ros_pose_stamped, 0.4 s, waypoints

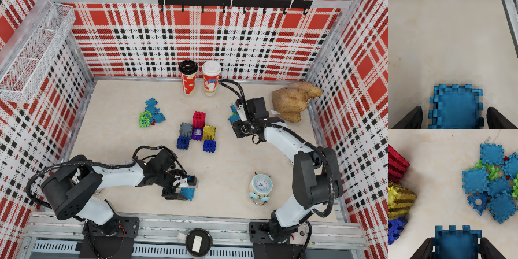R 395 -178 106, 53 23 -82, 40 -92 -1, 49. L 140 37 24, -8 -65 -76, -99 10 1, 65. Camera -169 -8 942, 54 2 -84, 4 -100 0
right_pose: {position: {x: 0.3953, y: -0.1779, z: 0.1056}, orientation: {x: -0.934, y: -0.192, z: -0.296, w: 0.065}}
right_gripper: {position: 0.0488}
left_pose: {position: {x: 0.1399, y: 0.0373, z: 0.0240}, orientation: {x: 0.629, y: -0.695, z: 0.229, w: 0.262}}
left_gripper: {position: 0.0645}

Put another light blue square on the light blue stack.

right_pose: {position: {x: 0.2837, y: -0.1117, z: 0.0804}, orientation: {x: -0.850, y: -0.438, z: -0.255, w: 0.146}}
right_gripper: {position: 0.0368}
left_pose: {position: {x: 0.2811, y: 0.0982, z: 0.0801}, orientation: {x: 0.720, y: -0.619, z: 0.233, w: 0.209}}
left_gripper: {position: 0.0646}
